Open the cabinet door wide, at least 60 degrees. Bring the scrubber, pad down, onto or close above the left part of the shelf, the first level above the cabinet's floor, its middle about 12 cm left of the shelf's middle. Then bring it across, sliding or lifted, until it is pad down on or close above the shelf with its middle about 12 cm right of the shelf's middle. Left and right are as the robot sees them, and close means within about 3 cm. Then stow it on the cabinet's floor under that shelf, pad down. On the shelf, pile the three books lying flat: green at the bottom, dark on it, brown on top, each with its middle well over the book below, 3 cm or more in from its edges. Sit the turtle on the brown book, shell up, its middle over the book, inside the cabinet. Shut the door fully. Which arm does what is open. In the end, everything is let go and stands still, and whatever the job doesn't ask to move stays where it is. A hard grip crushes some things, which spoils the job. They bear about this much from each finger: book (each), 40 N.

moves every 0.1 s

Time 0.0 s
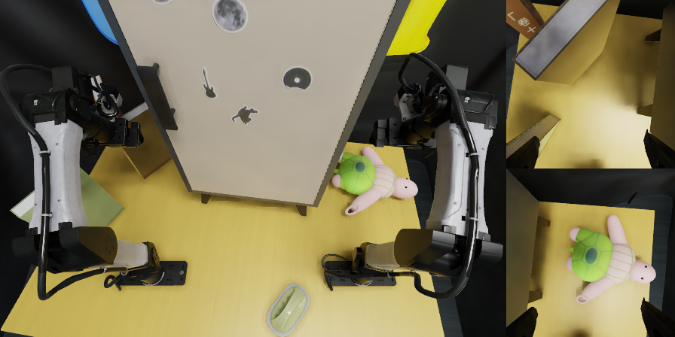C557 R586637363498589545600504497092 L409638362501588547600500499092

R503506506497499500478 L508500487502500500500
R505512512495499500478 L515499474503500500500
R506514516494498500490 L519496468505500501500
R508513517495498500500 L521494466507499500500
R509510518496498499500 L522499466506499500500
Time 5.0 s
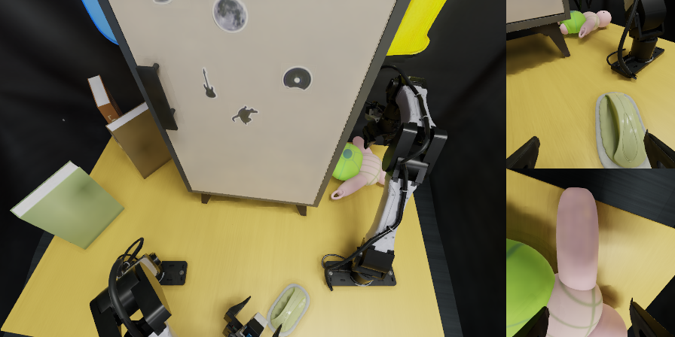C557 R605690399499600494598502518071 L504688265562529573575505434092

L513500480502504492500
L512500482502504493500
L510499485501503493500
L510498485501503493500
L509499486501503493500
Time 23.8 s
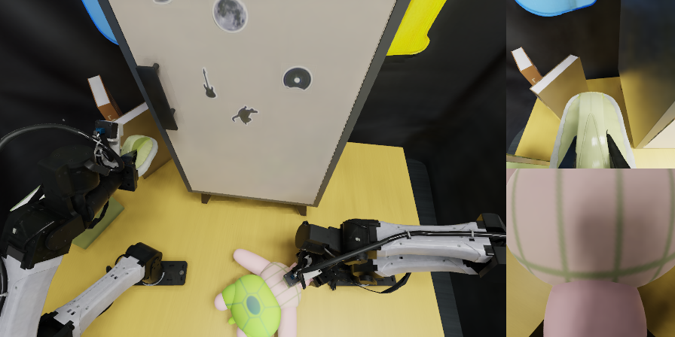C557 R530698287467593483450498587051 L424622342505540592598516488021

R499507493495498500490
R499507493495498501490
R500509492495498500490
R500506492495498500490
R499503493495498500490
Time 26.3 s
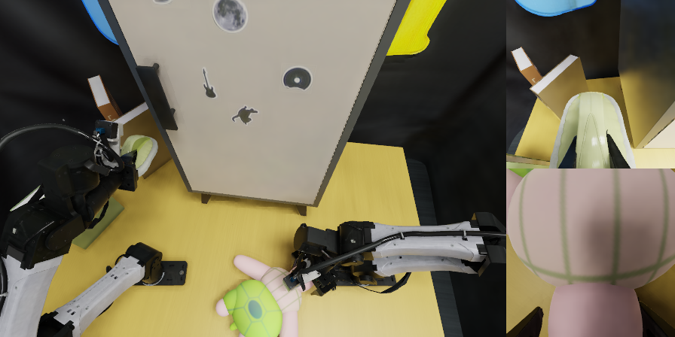C557 R530701284467592477448503585082 L424622342505540592598516488021

R498476506502501503500
R500469506502501503500
R500468506501500503500
R501467506
R501466505
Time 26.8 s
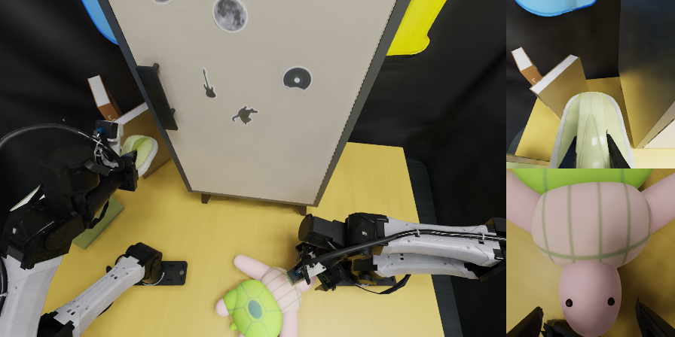C557 R531691287467592478449502586082 L424622342505540592598516488021

R499462505501499504500
R496458505502500505500
R487453509503505507500
R480450514504511509500
R474450518505517511500
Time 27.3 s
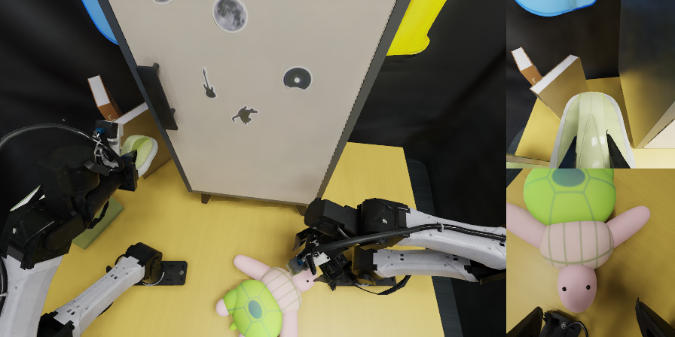C557 R526672290456588483453493588082 L424622342505540592598516488021

R472455521505521509500
R469457523506524510500
R467457523506525511500
R467457524506526512500
R466457526506526512500
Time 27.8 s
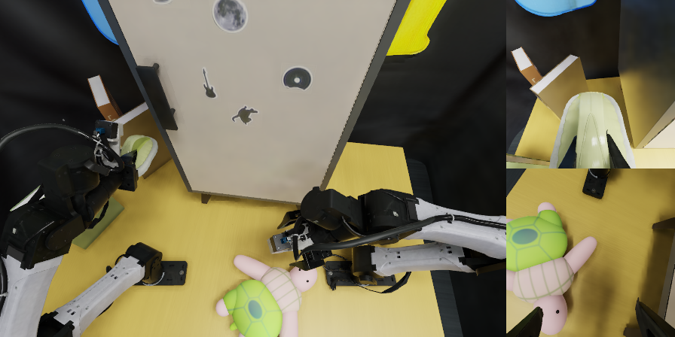C557 R512655297440580502477481595082 L424622342505540592598516488021

R466457527506526513500
R467457527506527514500
R468457526506527514500
R468455526506527515500
R468454527506527516500
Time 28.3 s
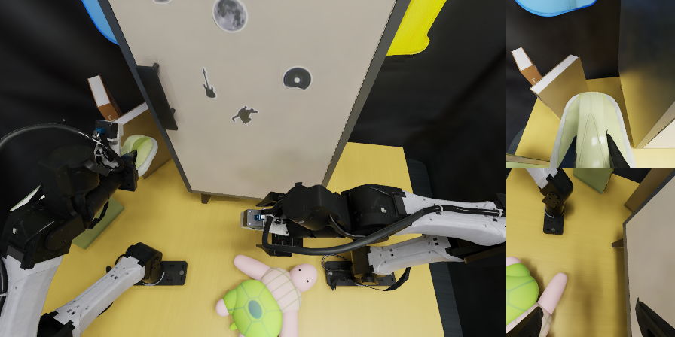C557 R496639304431568524507473596082 L424622342505540592598516488021

R469455527506527516500
R471456526507526517500
R472456525507526517500
R475457524507526517500
R477456523506526517500
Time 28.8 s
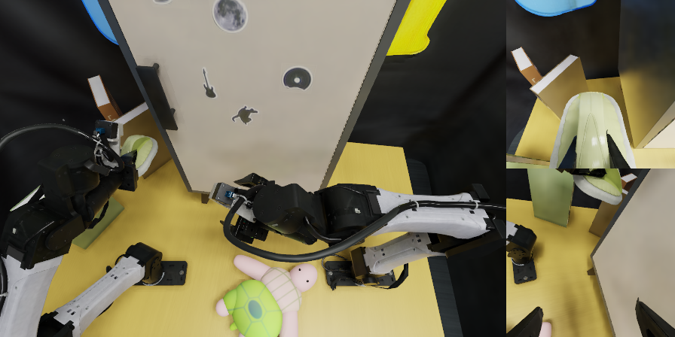C557 R481624312428550548538470588082 L424622342505540592598516488021

R480457523506526518500
R481457522507526518500
R483458521507526518500
R485460520507526517500
R486461519507525518500
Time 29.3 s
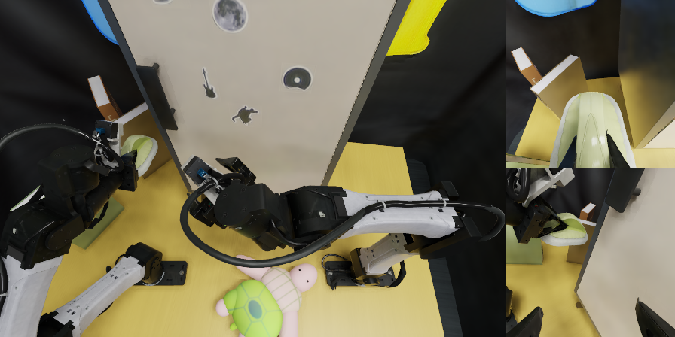C557 R469608318435530570566475571082 L424622342505540592598516488020

R485461517507525518500
R486463516506525517500
R487465514506525516500
R490468512505524515500
R493471510505523514500
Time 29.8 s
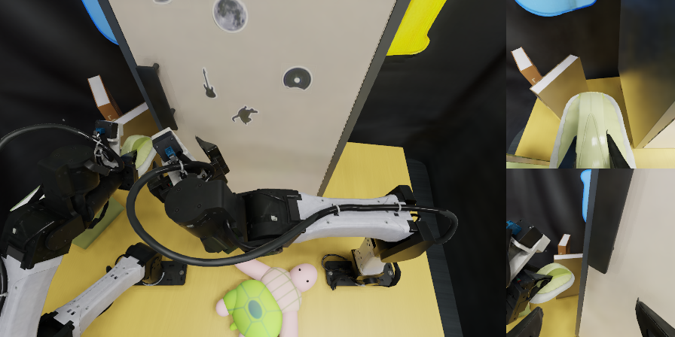C557 R460594324452511587586490549082 L424622342505540592598516488020

R496476508504520512500
R499482506503518508500
R501488504502514505500
R502491503502512504500
R503495501501509501500
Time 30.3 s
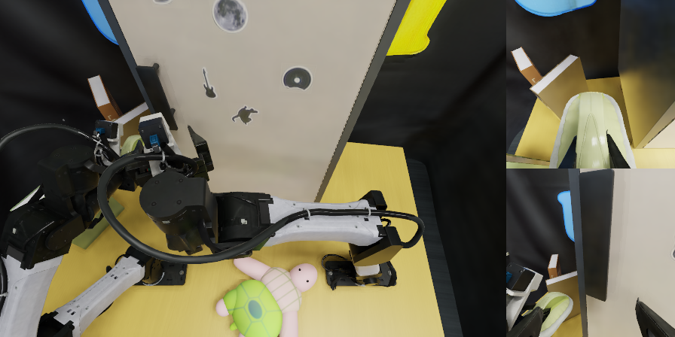C557 R457587327466502594594501534082 L424622342505540592598516488020

R503498500501506498500
R502500499500504498500
R501501498500503499500
R501501498
R500502498
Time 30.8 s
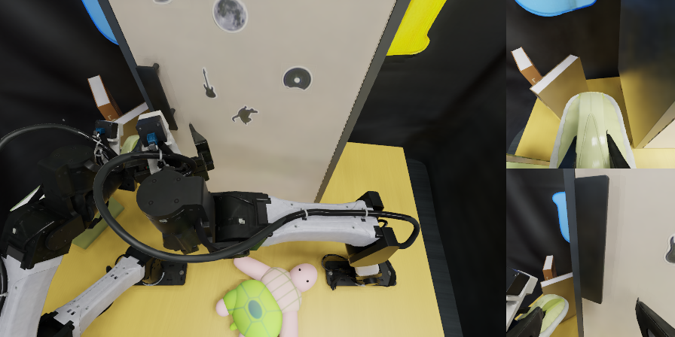C557 R458586327469502595595500531082 L424622342505540592598516488020

R500502498
R500501498
hold
hold
hold
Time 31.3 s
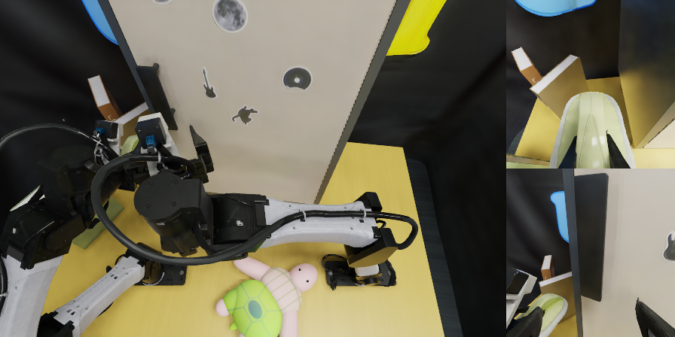C557 R458587327471502596596500529082 L424622342505540592598516488020

hold
hold
R499500506500500500467
R498499512500500500467
R497499518500500500485
R497500521
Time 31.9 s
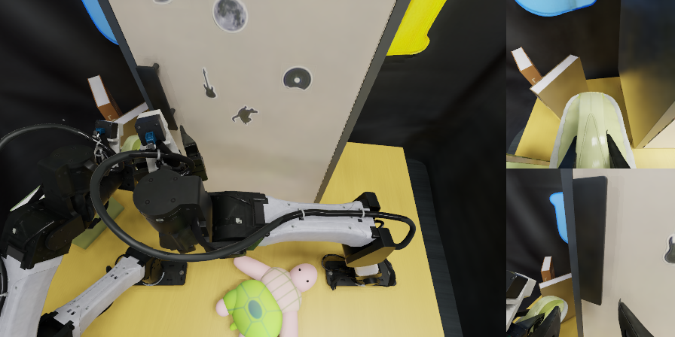C557 R458586328471502596596501529050 L424622342505540592598516488020

R496501524
R494501522
R494502516
R494502514
R495502513
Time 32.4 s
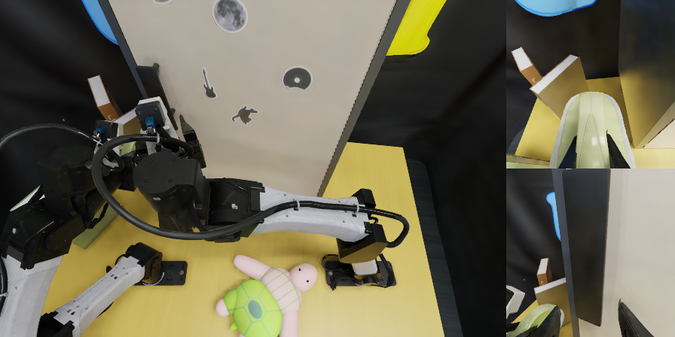C557 R457586334472502596596500528050 L424622342505540592598516488020

R495501514
R496501513
R496501513
R496502513
R496502512
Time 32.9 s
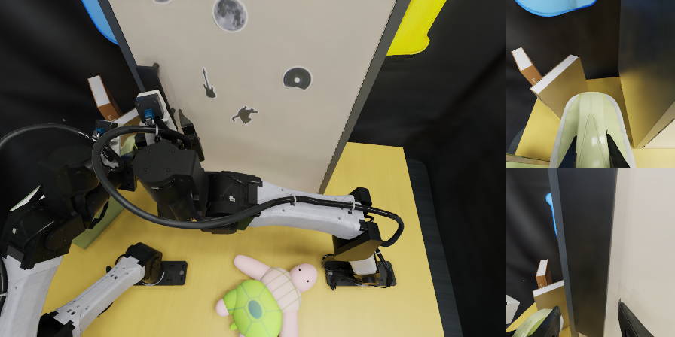C557 R456586338472502596596500528050 L424622342505540592598516488020

R497502509
R498502506
R499501505
R499501505
R499501506
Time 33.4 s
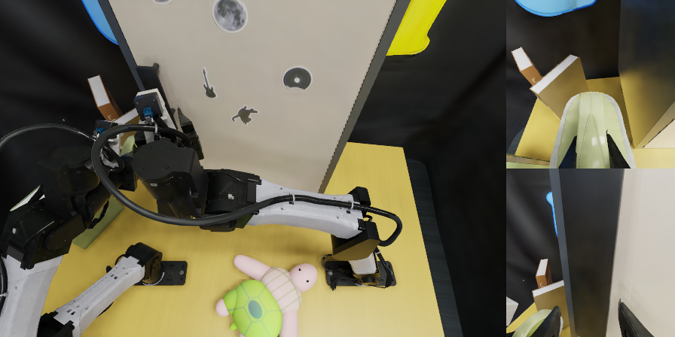C557 R455586339471502596596499529050 L424622342505540592598516488020

R499500505
R499500503
hold
hold
hold
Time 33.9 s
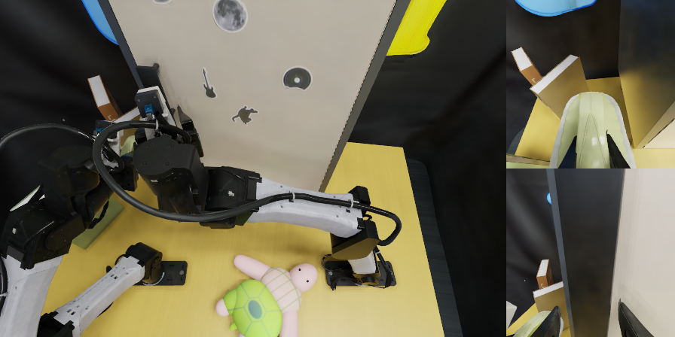C557 R455586340470502595595500530050 L424622342505540592598516488020

R500501500500500499460
R501500500500500500460
R500500500500499500471
R500500500501500498471
R500500500501500498471
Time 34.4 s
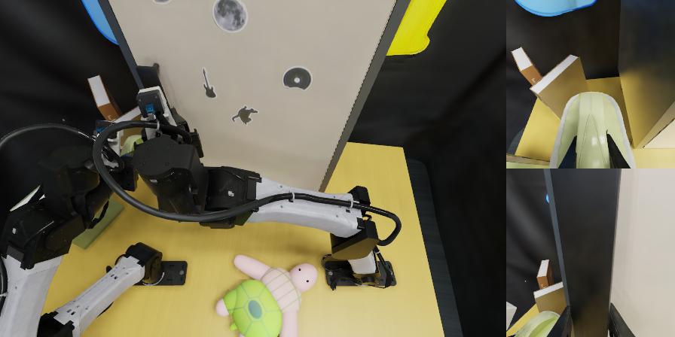C557 R455586340471502596596502529030 L424622342505540592598516488020

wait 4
R501501496501498497490
R502502492501497497490
R503503485501494497490
R505503480500493496490
R507503470500490496490
R508502463500488497490
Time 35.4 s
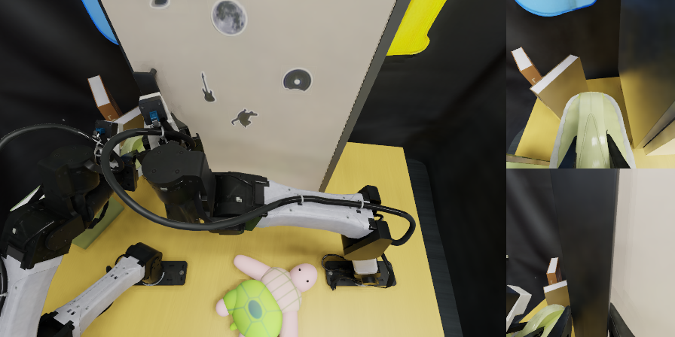C557 R455587334461502592592502539030 L424622342505540592598516488020

R511503456501486496490
R513503455501486496490
R514503465501490496490
R516503466501490497490
R519503463501489497490
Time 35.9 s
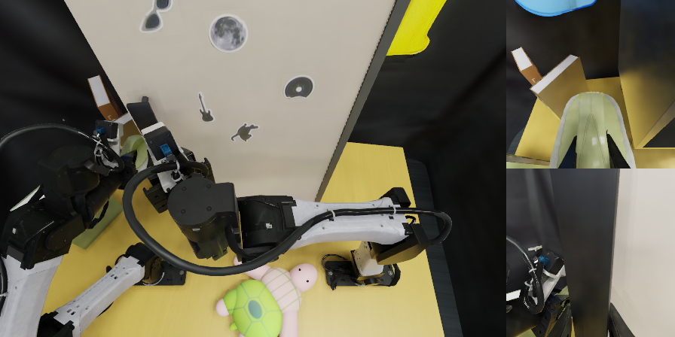C557 R456586317443502582582502557030 L424622342505540592598516488020

R520503461501488497490
R522502462501487497490
R524502462501486498490
R523502468501488498490
R525502468502486498490
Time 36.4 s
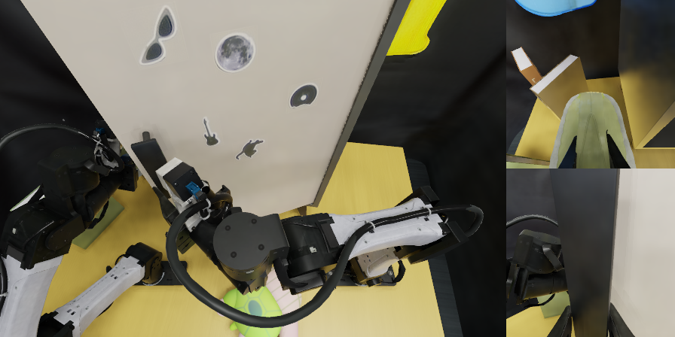C557 R462586301426502567567502574030 L424622342505540592598516488020

R527502468502485499490
R525502473502487499490
R527502474501486499490
R529501471501485499490
R529501475501486499490
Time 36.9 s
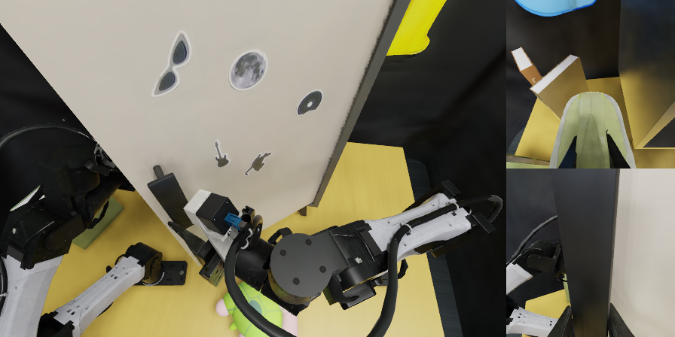C557 R470586287413502549549502587029 L424622342505540592598516488020

R532501474501485499490
R534501474501484500490
R532501477501486500490
R533501477502485500490
R534501476502484500490
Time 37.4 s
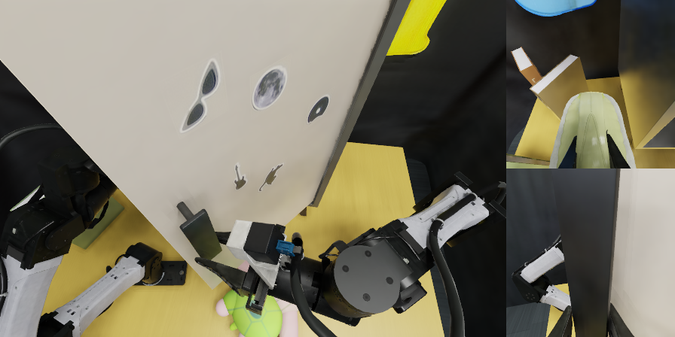C557 R480586275404502529529502596029 L424622342505540592598516488020

R531501479501485500490
R533502479501484500490
R535502477502483500490
R533502479502484500490
R535503479502483500490
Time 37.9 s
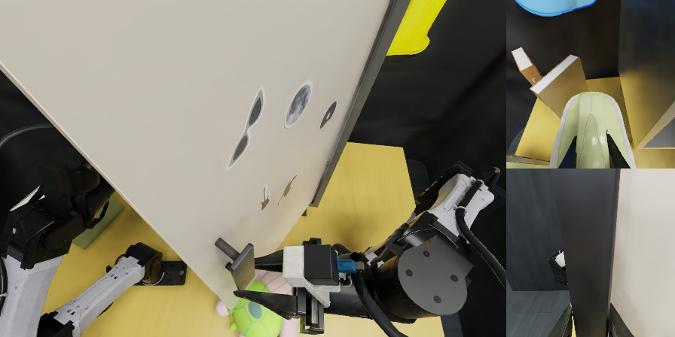C557 R492586265400503508508502600029 L424622342505540592598516488020

R537504477502481500490
R534504479502482500490
R536504480502482500490
R538504481502482500490
R541504481502482500490
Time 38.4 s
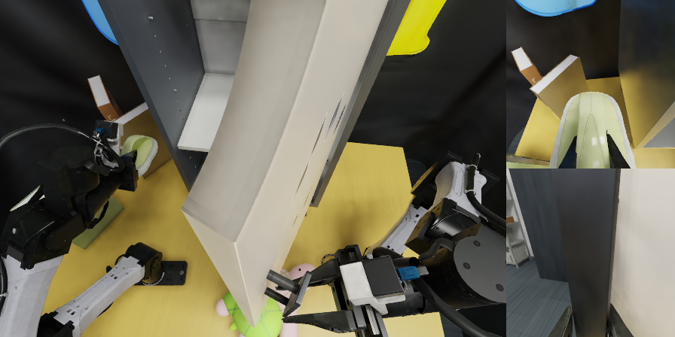C557 R507586258401503486486502599028 L424622342505540592598516488020

R543504483502482500490
R541504485502483501490
R537504487502485501490
R526504492502490501490
R522502495501493501490
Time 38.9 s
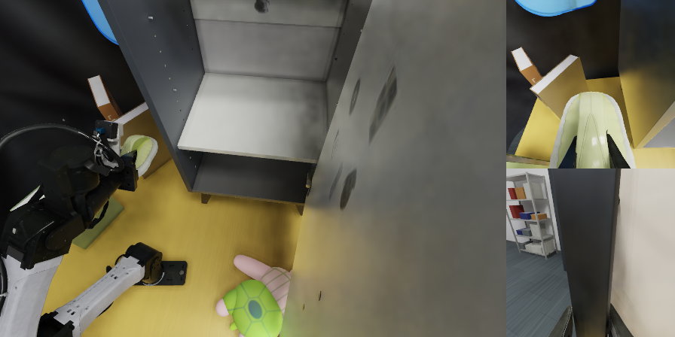C557 R522586254406503466466502594028 L424622342505540592598516488020

R520502496501493501490
R519503496501494501490
R515503497501495501490
R513503498501496501490
R511503498501497501490
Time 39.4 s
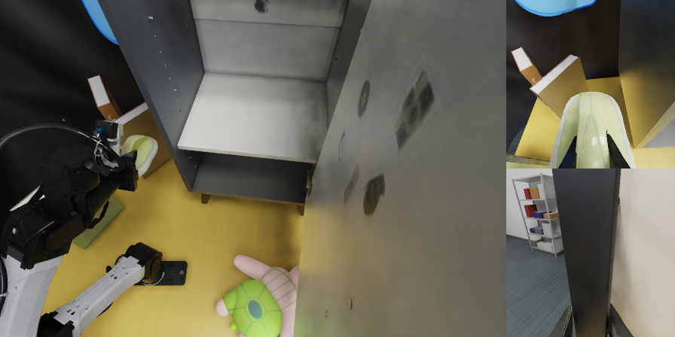C557 R529586253409503459459502591028 L424622342505540592598516488020

R510503498501497501490
R509503498501497501490
R508503498
R508503498501498501490
R506503498
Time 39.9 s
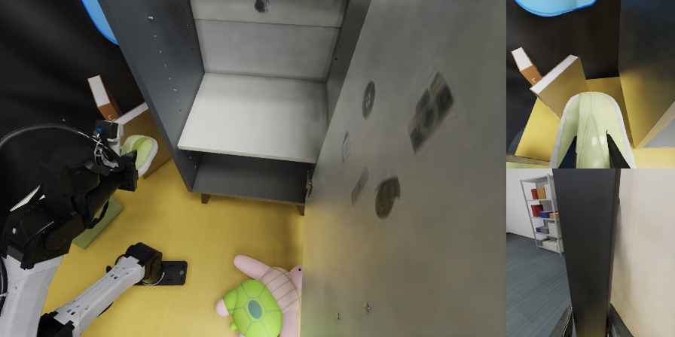C557 R532586252411503455455502589028 L424622342505540592598516488020

R503503498
R501503499
R501503498
R501503498
R501503498
R501503498
R501503498
R501503498 L500494487501503497490
R501503498 L499487473502506495490
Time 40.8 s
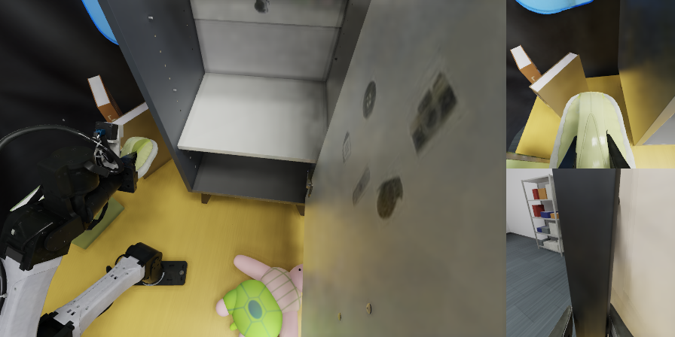C557 R532586252411503455455502589028 L424623340506541591598516487020

R501503498 L499481469504507493490
R501503498 L505482466502512491490
R501503498 L510491464496516490490
R501503498 L515492468494518488490
R501503498 L515488475495517486490
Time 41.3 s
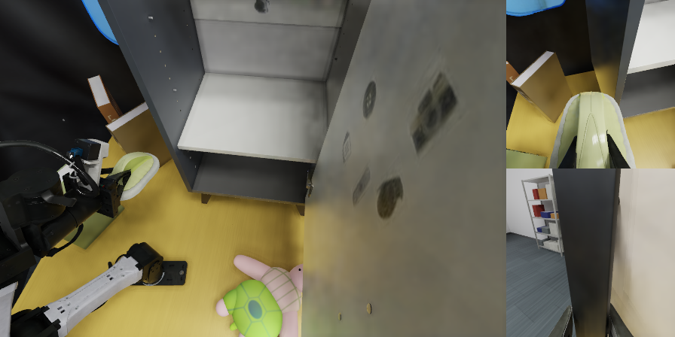C557 R532586252411503455455502589028 L428619326529542586593507465020

R501503498 L522488482494517486490
R501503498 L527489488493517487490
R501503498 L535490495491516489490
R501503498 L543493501490516492490
R501503498 L538496504491511494490
